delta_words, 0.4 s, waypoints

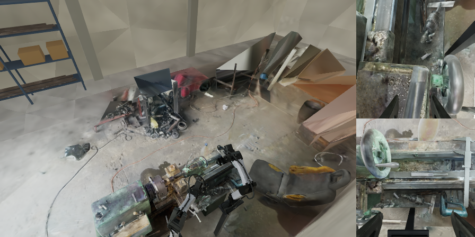R 386 1316 882, -25 88 40, 86 1 50, 92. L 192 1493 686, 36 81 46, 56 20 -81, 40. Camera 1765, 0 68 74, 100 0 0

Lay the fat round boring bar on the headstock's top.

R right 0 L left 1 down 1 away 1 tipaway 0 close 4
